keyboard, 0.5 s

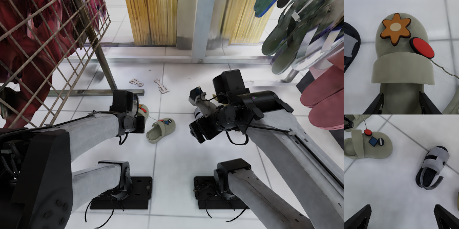R 102 436 285, -26 88 39, 82 -2 57, 87. L -154 538 360, 4 85 53, 100 0 -7, 48. Camera 561, -1 79 61, 100 1 0

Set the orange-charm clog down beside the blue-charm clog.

R> d1 r1 w2 L> a1 w1 z32
